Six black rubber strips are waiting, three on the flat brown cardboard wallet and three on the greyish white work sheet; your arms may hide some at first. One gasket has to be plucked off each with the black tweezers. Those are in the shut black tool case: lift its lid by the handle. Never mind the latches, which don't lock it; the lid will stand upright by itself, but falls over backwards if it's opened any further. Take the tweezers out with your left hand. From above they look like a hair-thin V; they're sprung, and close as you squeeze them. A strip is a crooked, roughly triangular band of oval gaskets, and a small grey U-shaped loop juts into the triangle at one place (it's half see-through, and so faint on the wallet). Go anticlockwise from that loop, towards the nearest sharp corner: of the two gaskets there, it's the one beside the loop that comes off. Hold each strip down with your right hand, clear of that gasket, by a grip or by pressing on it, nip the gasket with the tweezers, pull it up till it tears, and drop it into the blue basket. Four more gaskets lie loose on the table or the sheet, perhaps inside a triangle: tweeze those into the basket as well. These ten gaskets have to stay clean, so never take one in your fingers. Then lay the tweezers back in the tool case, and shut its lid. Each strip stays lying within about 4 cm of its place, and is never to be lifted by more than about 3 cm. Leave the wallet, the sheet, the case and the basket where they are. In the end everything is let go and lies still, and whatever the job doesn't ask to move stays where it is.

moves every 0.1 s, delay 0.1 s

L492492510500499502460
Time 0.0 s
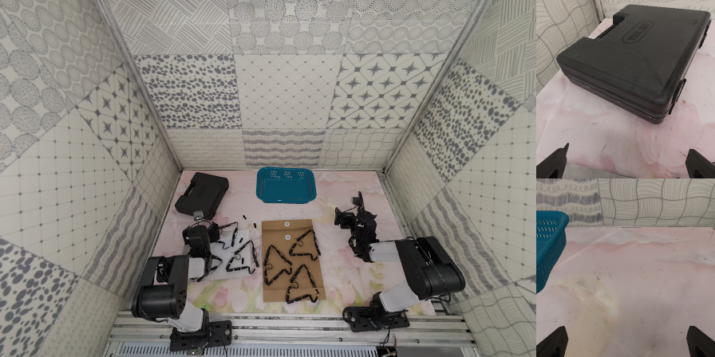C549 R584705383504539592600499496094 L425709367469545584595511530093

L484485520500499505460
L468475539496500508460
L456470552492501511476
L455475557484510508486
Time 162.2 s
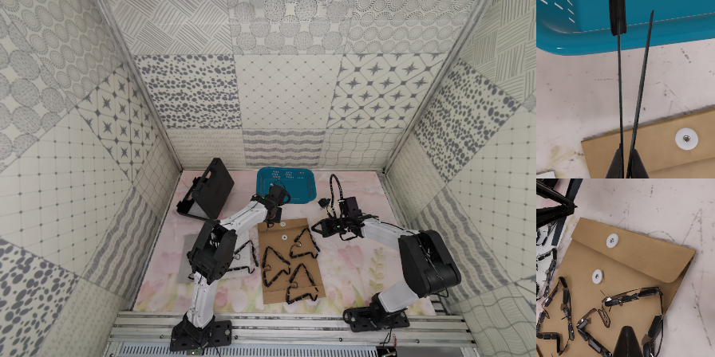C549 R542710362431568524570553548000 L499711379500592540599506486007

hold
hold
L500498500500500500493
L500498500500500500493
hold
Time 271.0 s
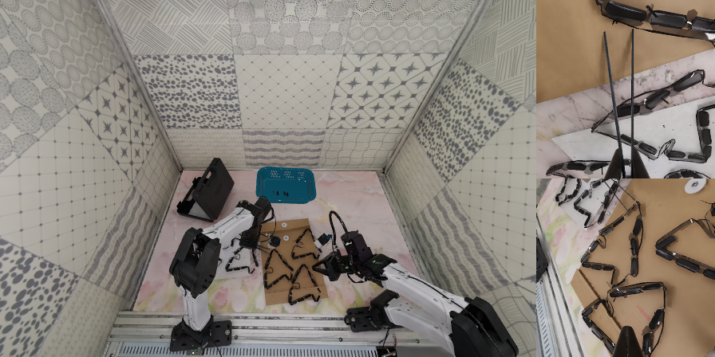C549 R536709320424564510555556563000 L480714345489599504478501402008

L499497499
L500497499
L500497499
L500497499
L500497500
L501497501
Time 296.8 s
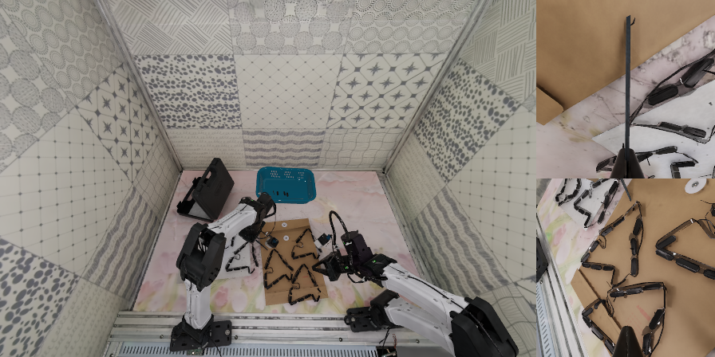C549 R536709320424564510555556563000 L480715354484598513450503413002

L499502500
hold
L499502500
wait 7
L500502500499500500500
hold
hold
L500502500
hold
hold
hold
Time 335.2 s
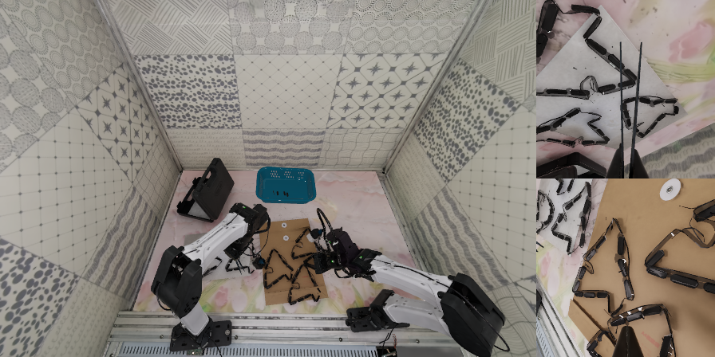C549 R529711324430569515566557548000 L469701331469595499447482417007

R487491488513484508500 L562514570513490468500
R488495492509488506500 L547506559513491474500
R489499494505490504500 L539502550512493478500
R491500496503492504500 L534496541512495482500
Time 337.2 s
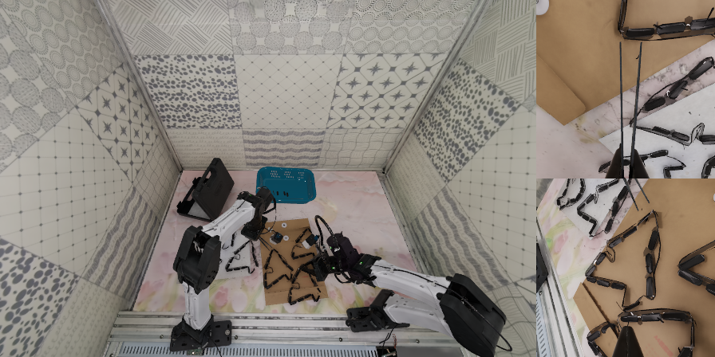C549 R525710320424564510554555563000 L485707351498600507454505411007

R501501499 L498498499
R501501500 L498499499
L498500499
L499501498
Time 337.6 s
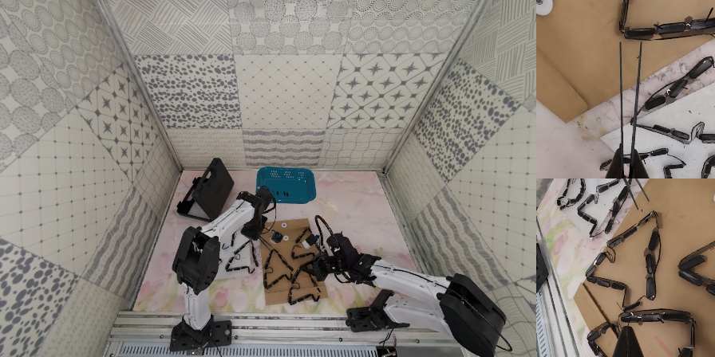C549 R525710320424564510554555563000 L485706351498600507454506411007

L499502498
L498501499
L498502501500503503500
L499504502500506504500
L501505504501510506500
L503506506502514507500
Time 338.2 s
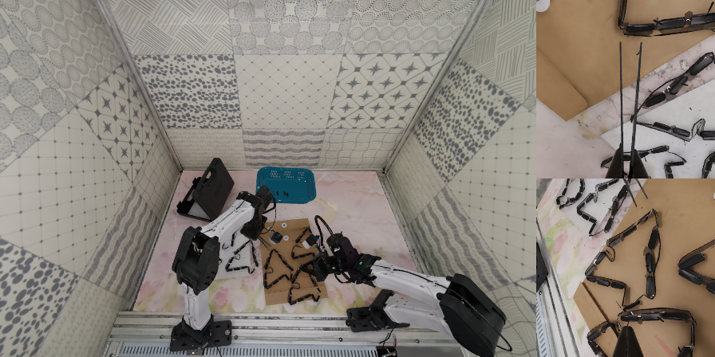C549 R526710320424564510554555563000 L485706352496600509452506413007

L505507507502515507500
L505508509502514507500
L504509508501510506500
L503510507500506504500
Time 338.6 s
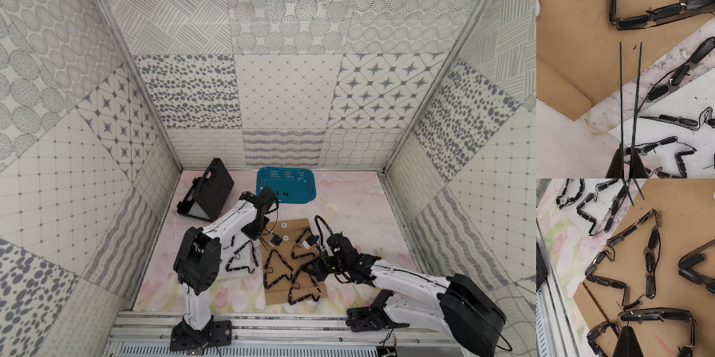C549 R526710320424564510554555563000 L485706352492599512441506419007

L503510505499504503500
L504509505499503502500
L504509504
L504509504
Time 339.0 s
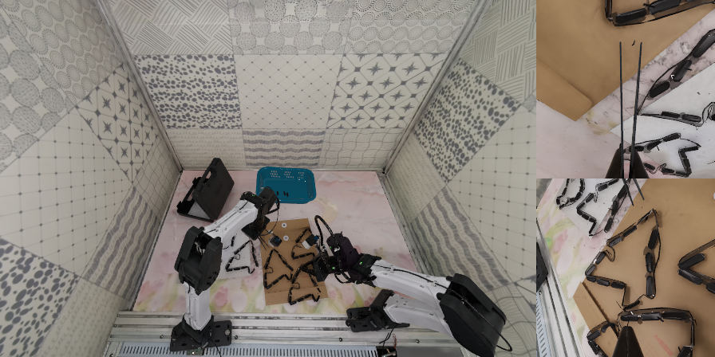C549 R526710320424564510554555563000 L485706353491599513439505421007

L503508503
L503504502
L502501502
hold
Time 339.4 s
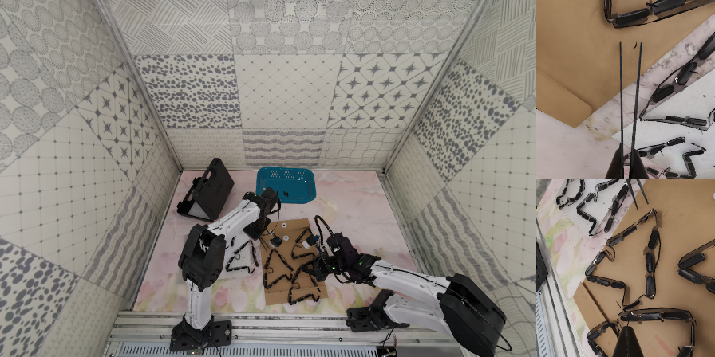C549 R526710320424564510554555563000 L486708353490599512438503422007

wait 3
L500503499499501501500
L501505498498502501500
L502506497498503501500
L502506497498503501500
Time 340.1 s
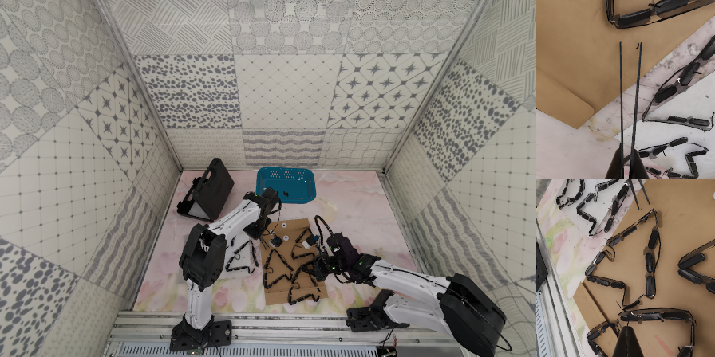C549 R526710320424564510554555563000 L486709354490599511437502422007

L501504497
L500503498
L500502498
L499502498
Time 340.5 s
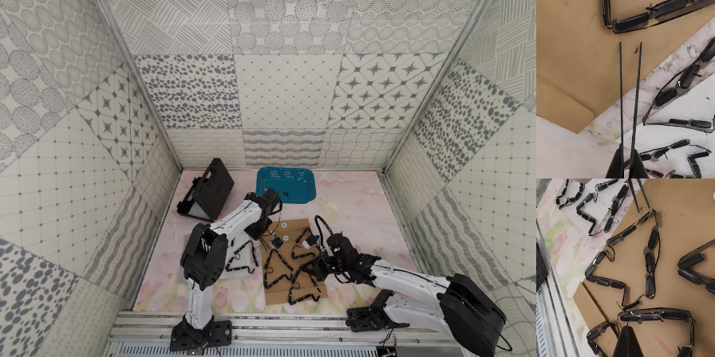C549 R526710320424564510554555563000 L487710353490599511436502423007

L499502498
L499502498
L499502498
L499502498
L499502498
L499502498
L500502498
L500502498
L500501498
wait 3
L500501499
hold
L500501500499499500500
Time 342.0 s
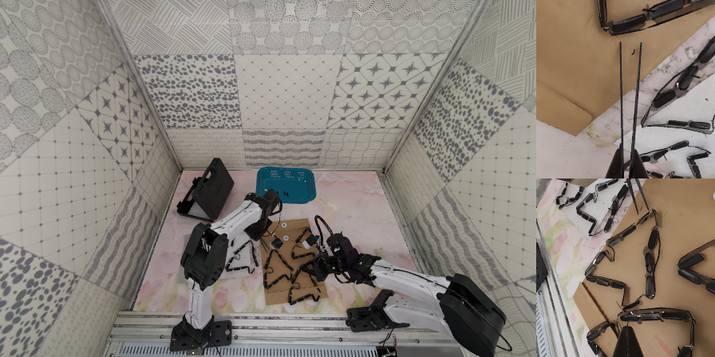C549 R526710320424564510554555563000 L486710353489599510435501424007

L500501501
L500501501
L501500501500498500500
L501500501
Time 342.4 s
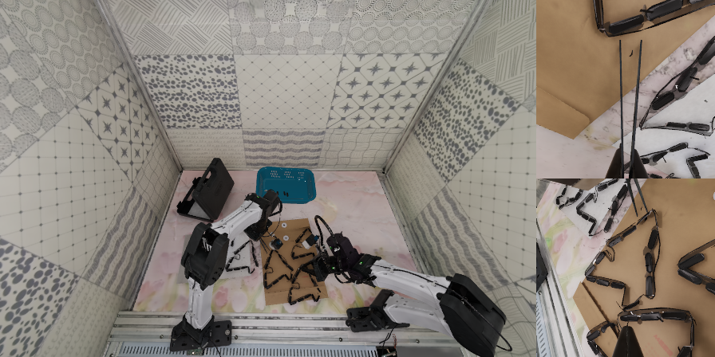C549 R526710320424564510554555563000 L486711353489599510435500424007

hold
hold
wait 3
L500498501
L500498501
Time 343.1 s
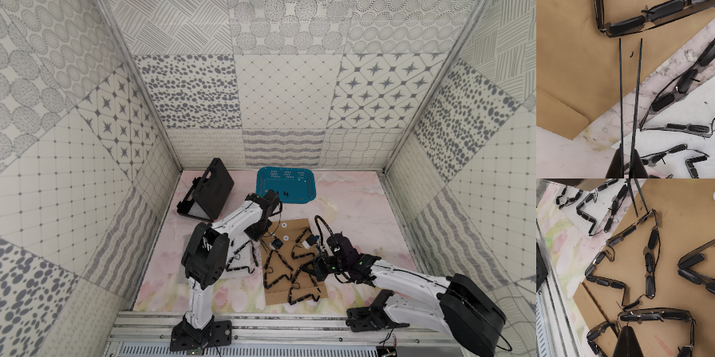C549 R526710320424564510554555563000 L486711353489599509436500423007

L500498501
L500498501
L501498501
L500498501
L500498501
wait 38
L500500500500500500493
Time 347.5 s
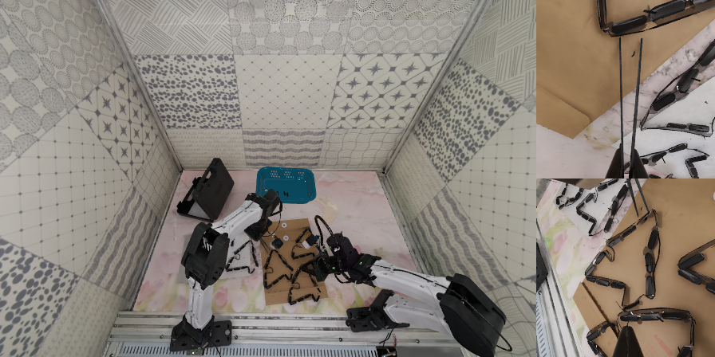C549 R526710320424564510554555563000 L487711353489599509437500423007

L500500500500500500493
hold
hold
hold
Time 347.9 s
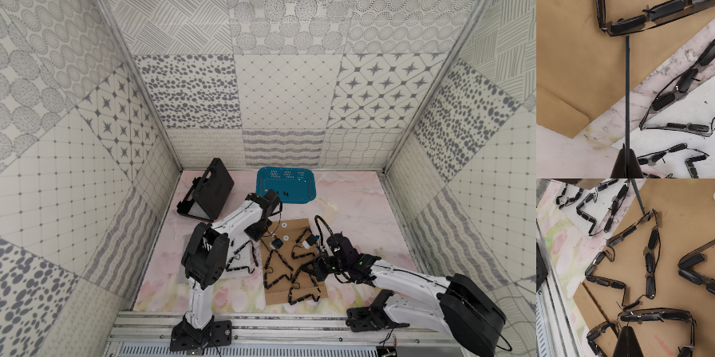C549 R526710320424564510554555563000 L486711353489599509437500423002

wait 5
L499500501
L499500501
L498501502
L498501501500499500499
L498501502
L498501502
L498501502
L498501502
L498501502
L498501501
hold
hold
hold
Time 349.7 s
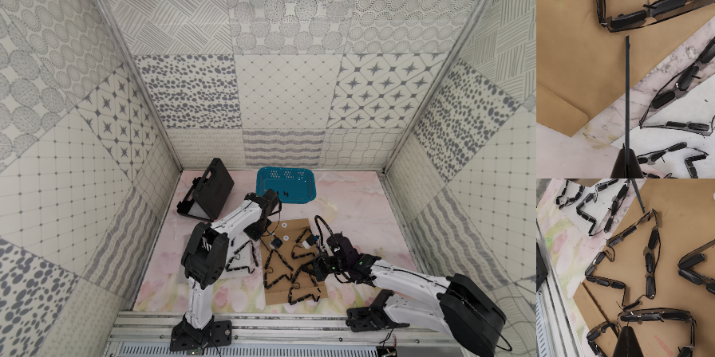C549 R526710320424564510554555563000 L486711353489599509437500422002

hold
L500501500500499500499
L500501500500497500499
L500501500500496500499
L500502500500495500499
L500502500500496500499
L500502500500497500499
L500502500
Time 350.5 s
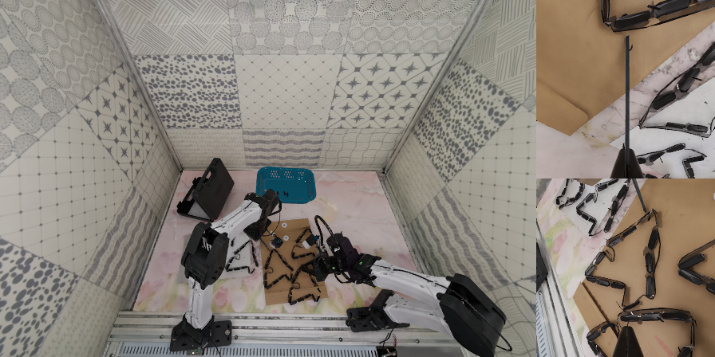C549 R526710320424564510554555563000 L486711353489599509440501420002

L500502500
L500502500
L500502500
L500502499
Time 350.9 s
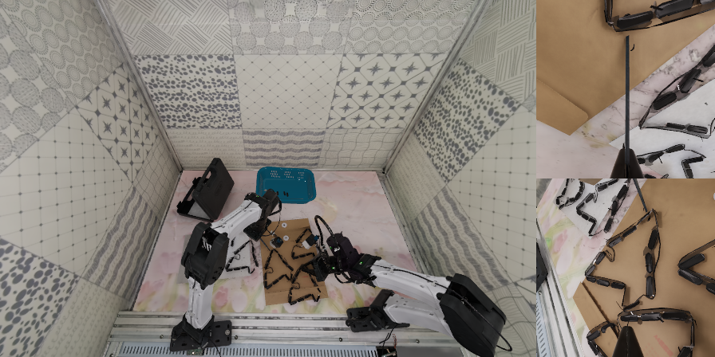C549 R526710320424564510554555563000 L486711353489599509441501419002

L500502499
L500502499
L500502499
L500502499
L500502499
L500502499
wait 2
L500502499
L500503499
L500503499
L500504499
L500503499
L500503499
L500503499
L500503499
L500503499
L500503499
L500503499
L500503499
L499503499
L499502499
L499502499
L500502499
L500502499
hold
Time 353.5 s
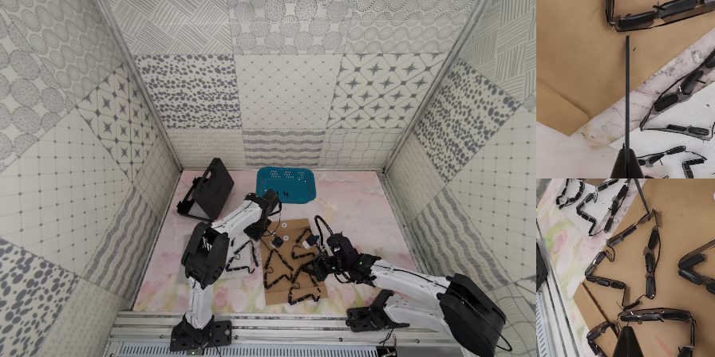C549 R526710320424564510554555563000 L486712353489599509441501419002

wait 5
L498501500499500501499
L498501500
L497501500
L497501500499499501499
L496501501
L496501501
L496501501
L496501501
L496501501
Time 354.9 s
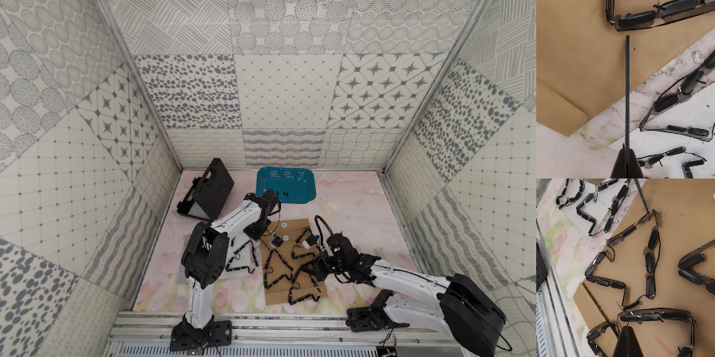C549 R526710320424564510554555563000 L486712353489599509442501419002

L496501501
L497500501
L497500500
L498500500
L498500500
L498500500
L498499500
L498499500
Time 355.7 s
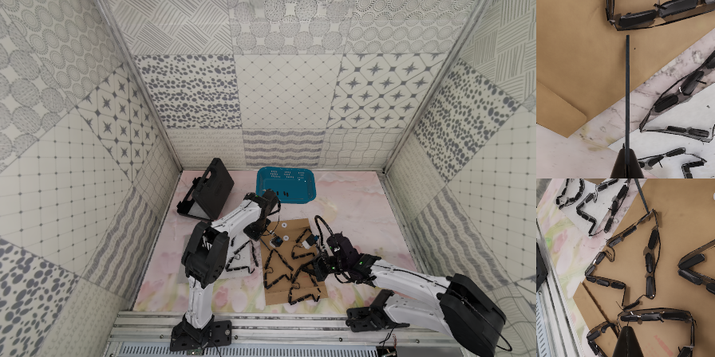C549 R526710320424564510554555563000 L485712354489599508442500418002

L498499500
L498499500
L498499500
L497499501
L496500501500499501499
L495500501
L495500502
L494499502
L493499503500498501499
L493499502
L494499502
L495498502
L496497501
L496497501
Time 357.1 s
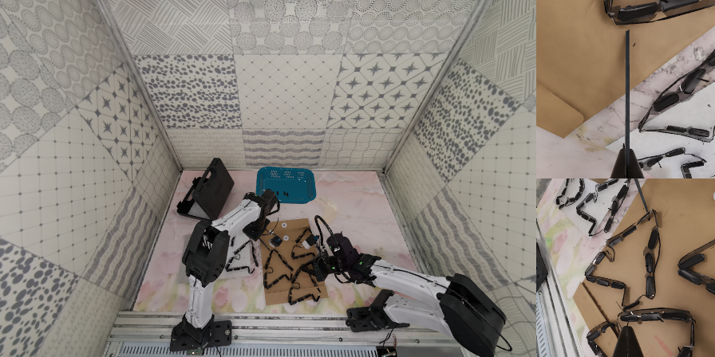C549 R526710320424564510554555563000 L485713354488599507443499418002

L497497501
L497497501
L499497501
L500497501
L500497501
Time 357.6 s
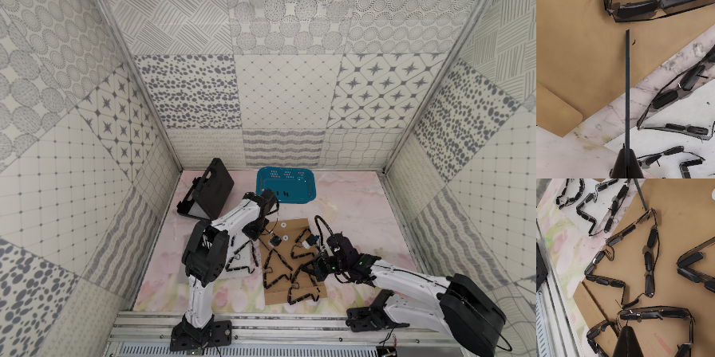C549 R526710320424564510554555563000 L484713354487599507443499418002

L500497500
L501497501
L501497500
L501497500
L501497500
L501497500
L501497500
L502489500504500500499
L502481500508500502500
L503477496513501507499
L507475492516502511499
L512478490517503512499
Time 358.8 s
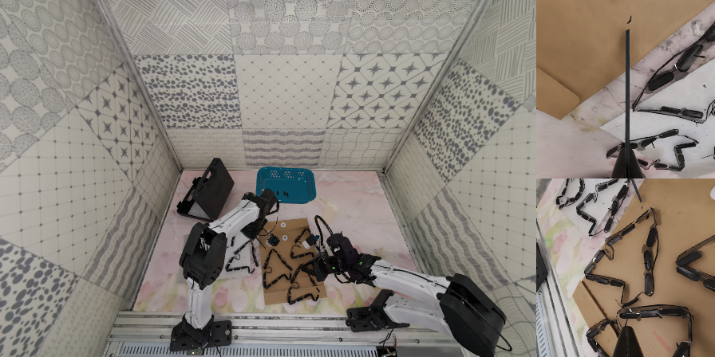C549 R526710320424564510554555563000 L481709354477596517443501418002

L511481492518502513500
L506492495514500511499
L504500498509499508499
L505501500506498503499
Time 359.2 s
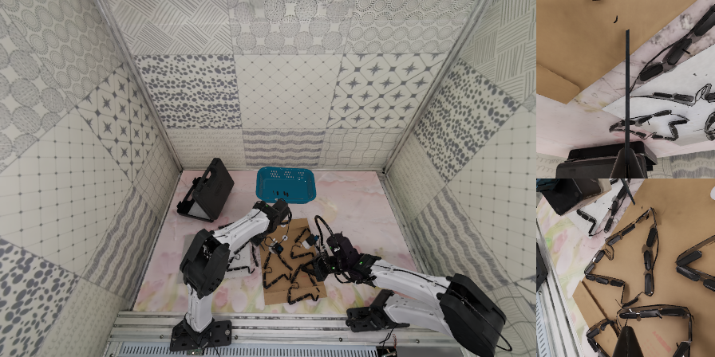C549 R526710320424564510554555563000 L483706351464588530439502421002

L506502500503499500500
L508504499
L509505497
L510505497
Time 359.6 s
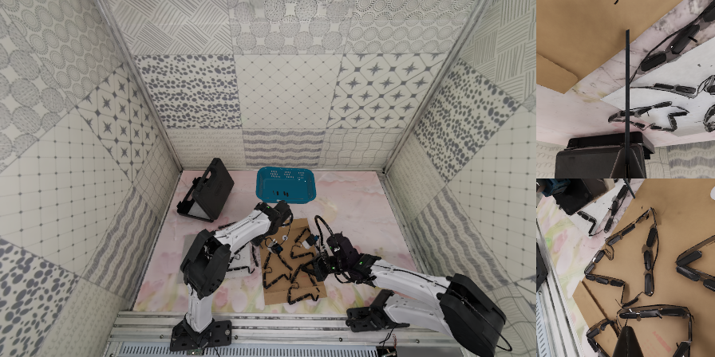C549 R526710320424564510554555563000 L482705352461586533440503420002

L510505497499500497500
L509505497499500497499
L507505498499500497499
L506505499
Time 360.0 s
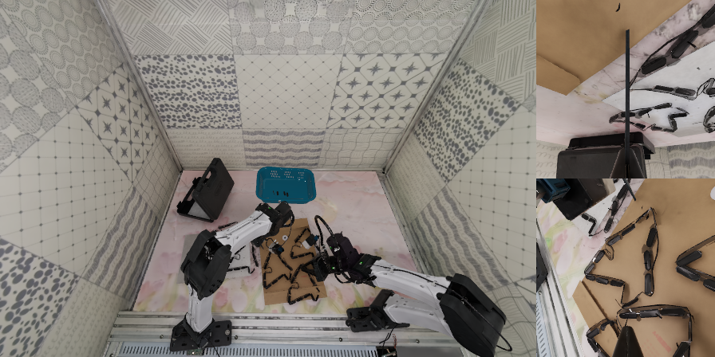C549 R526710320424564510554555563000 L483706351462586533440504420002

L504504500
L503503500
L502502500
hold
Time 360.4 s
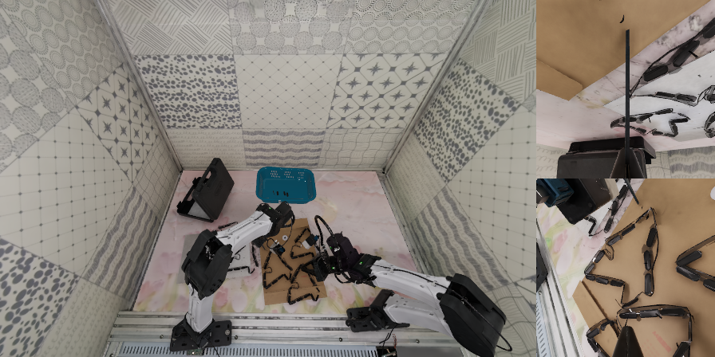C549 R526710320424564510554555563000 L484707351463587532440504420002

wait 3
L501499499500502501499
L503499498499503501499
L505500497499504501499
L505500497499505501499
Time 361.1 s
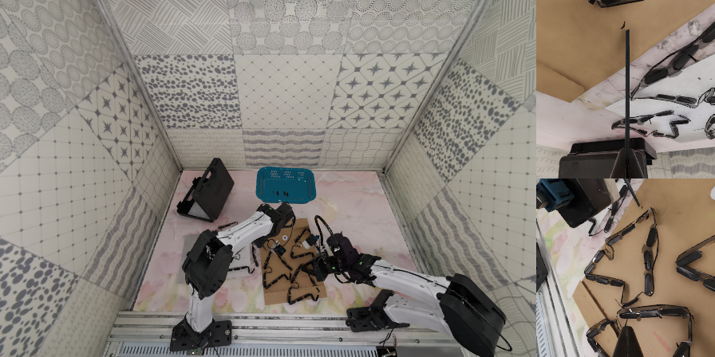C549 R526710320424564510554555563000 L485707350464587533439504421002

L506500497499505501499
L506500497499505501499
L505500496499504501499
L505500497499504501499
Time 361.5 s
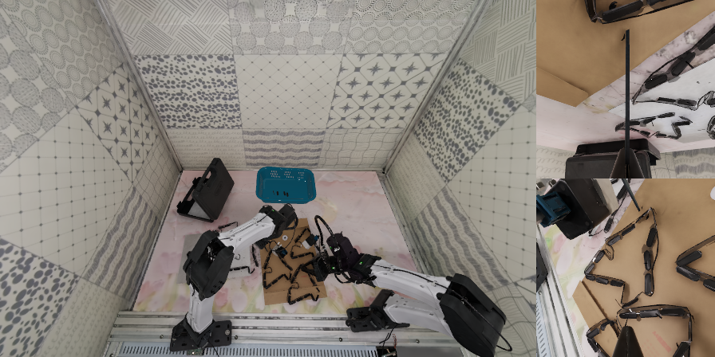C549 R526710320424564510554555563000 L488707349465587534436504423002

L504500497500503501499
L503500497
L502500498
hold
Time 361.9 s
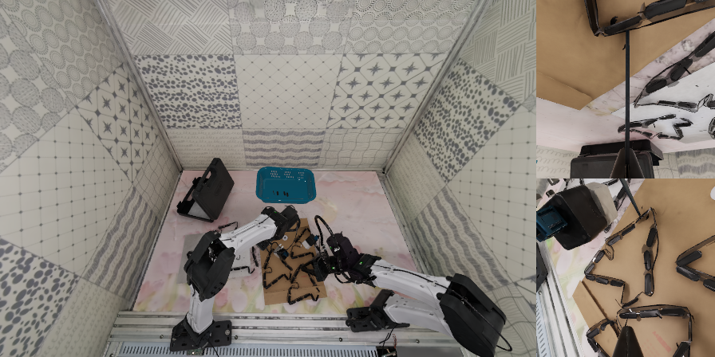C549 R526710320424564510554555563000 L489707348466587534435504424002

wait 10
L500500500
L501500499
L503499498
L505499497500501499499
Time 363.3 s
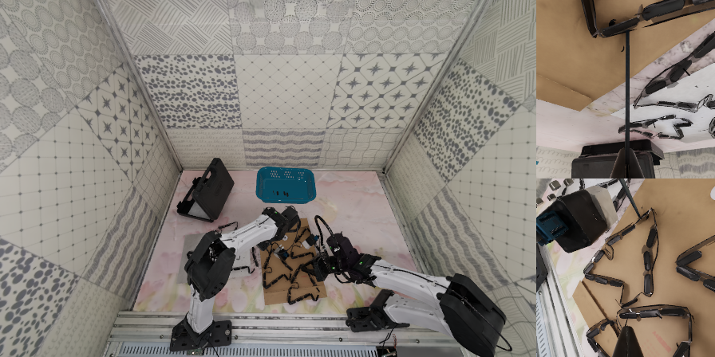C549 R526710320424564510554555563000 L489707348465587535434504425002

L505499497
L505499496
L506499496
L507499495501500498499
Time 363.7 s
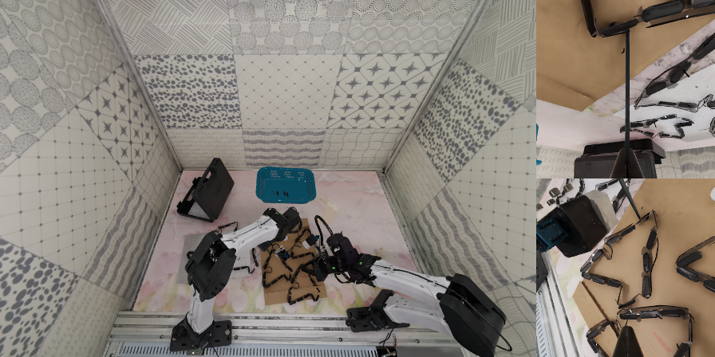C549 R526710320424564510554555563000 L490707347465587536433504426002

L506499496
L505500496
L503500497500498497499
L503500497499498497499
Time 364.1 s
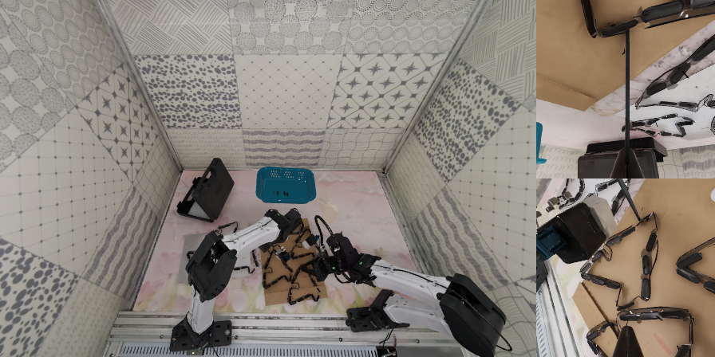C549 R526710320424564510554555563000 L491707347465586537432504426002

L503500497499498497499
L503500497499498497499
L503500498500498497499
L503500498
L503500498
L503500499
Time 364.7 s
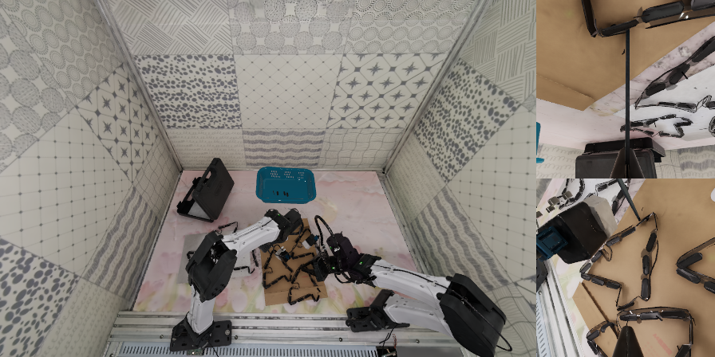C549 R526710320424564510554555563000 L491707347465586536434504425002

L503500499
L503500499
L503500499
L502498500
L502496501
L501496501
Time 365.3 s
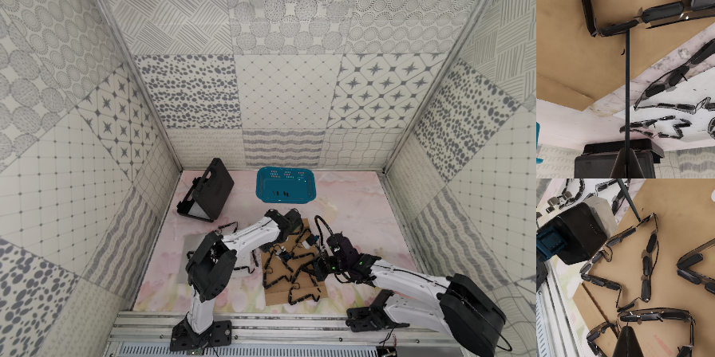C549 R526710320424564510554555563000 L491707346465587536434505425002

L501495501
L502496500
L503496500501500499499
L504497499
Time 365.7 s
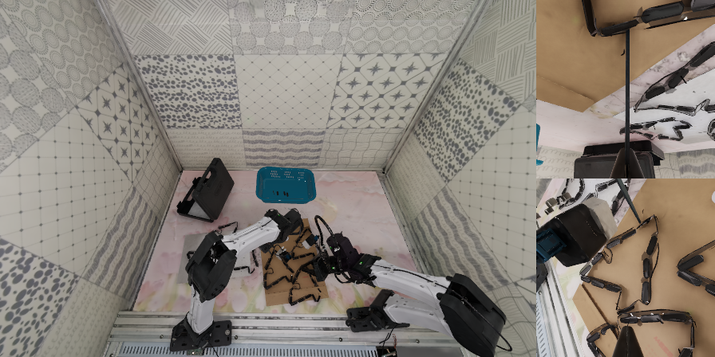C549 R526710320424564510554555563000 L491707346466587535434505425002

L504497499502500499499
L504496500
L502496500502499499499
L501496501
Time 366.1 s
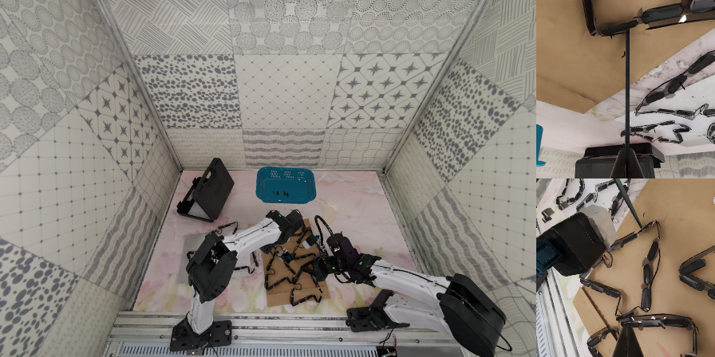C549 R526710320424564510554555563000 L493707345468588535434506425002

L498496503
L497495504
L497495504503500502499
L497495504503500502499
L497495504
L497496503
L497496503
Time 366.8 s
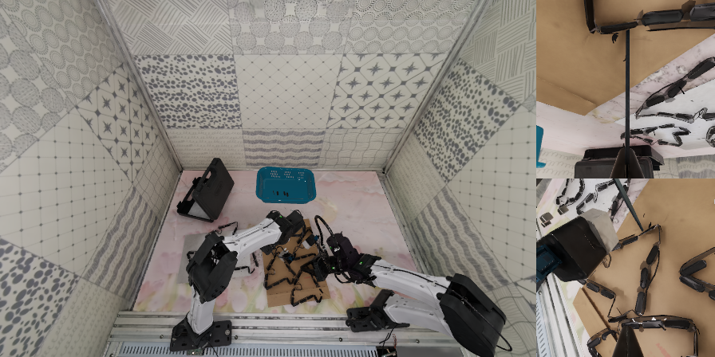C549 R526710320424564510554555563000 L494707344468588535435507424002

L497496503
L498496503
L498496502
L499497501
